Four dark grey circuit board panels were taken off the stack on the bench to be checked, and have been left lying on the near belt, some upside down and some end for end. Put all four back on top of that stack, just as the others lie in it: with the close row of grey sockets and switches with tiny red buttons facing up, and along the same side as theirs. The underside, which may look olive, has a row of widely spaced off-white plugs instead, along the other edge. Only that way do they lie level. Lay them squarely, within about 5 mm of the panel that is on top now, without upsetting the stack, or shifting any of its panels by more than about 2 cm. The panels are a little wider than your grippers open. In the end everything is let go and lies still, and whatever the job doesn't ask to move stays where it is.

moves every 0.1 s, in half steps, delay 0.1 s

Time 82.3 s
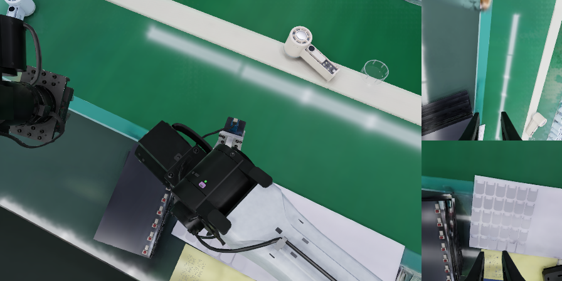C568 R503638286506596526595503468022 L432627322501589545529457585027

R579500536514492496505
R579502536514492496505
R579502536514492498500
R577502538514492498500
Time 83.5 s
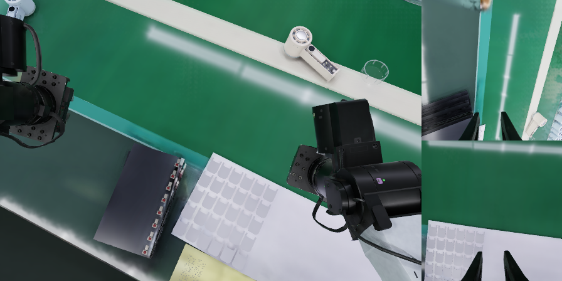C568 R542639296506592539595507469026 L432627322501589545529457585027

R529502528509492503500
R524500527508492501500
R518500524508492501500
R514502522506492501500
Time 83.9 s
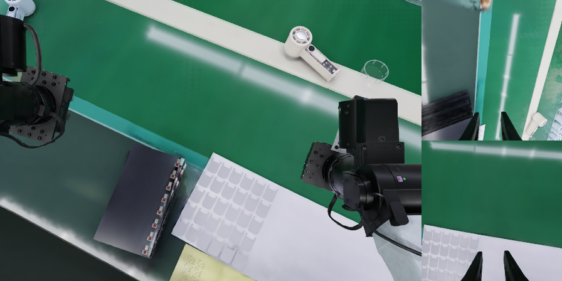C568 R548639298506591541595508470026 L432627322501589545529457585027

R513504520507494503500
R513504520507496503500
R513504520507496503500
R511502520506496501500
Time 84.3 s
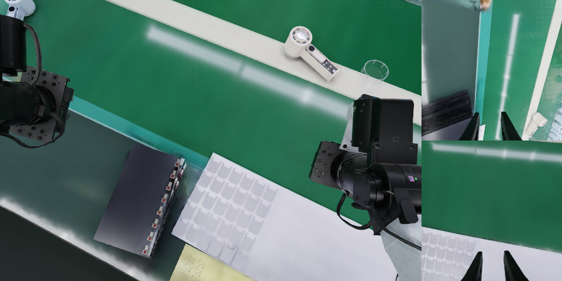C568 R551639299505590542595509471026 L432627322501589545529457585027

R507502519506496501500
R501504518504496501500
R499504516
R498504514
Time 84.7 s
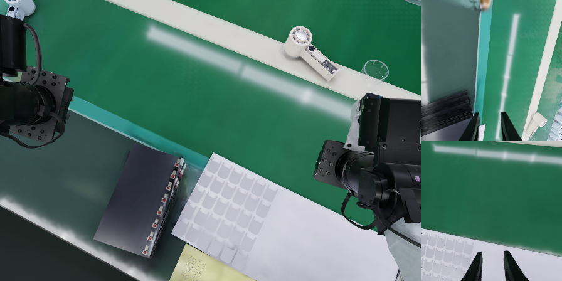C568 R551639299505590543596509472026 L432627322501589545529457585027

R498504514
R498504514
R500506512
R500506510
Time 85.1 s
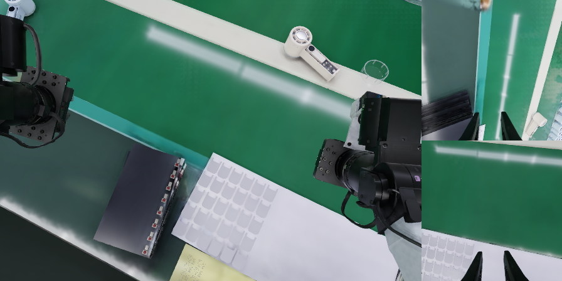C568 R551639300504589545596510473026 L432627322501589545529457585027

R501506504
hold
hold
hold
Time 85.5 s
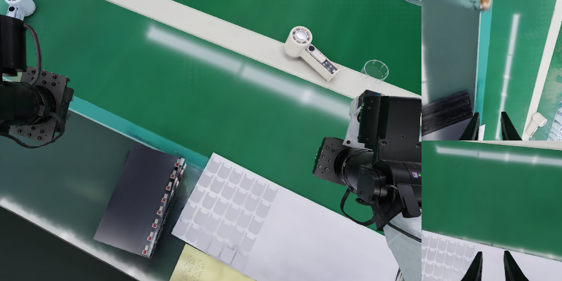C568 R551639301503589545596510473026 L432627322501589545529457585027

hold
hold
hold
hold
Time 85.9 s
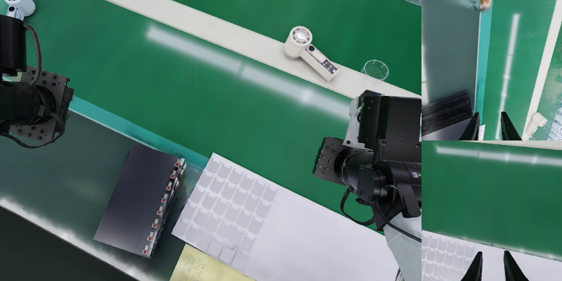C568 R551639301503589545596510473026 L432627322501589545529457585027

hold
hold
hold
hold
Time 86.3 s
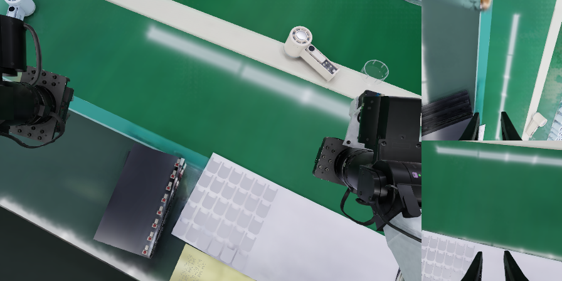C568 R551639301503589545596510473026 L432627322501589545529457585027

hold
hold
hold
hold
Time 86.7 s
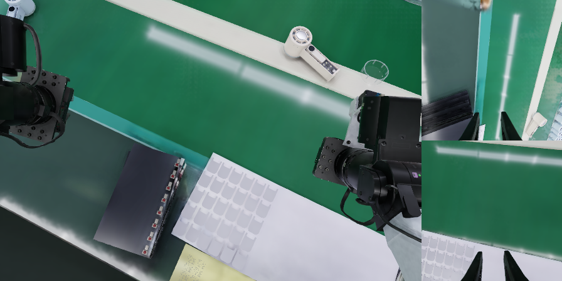C568 R551639301503589545596510473026 L432627322501589545529457585027

done
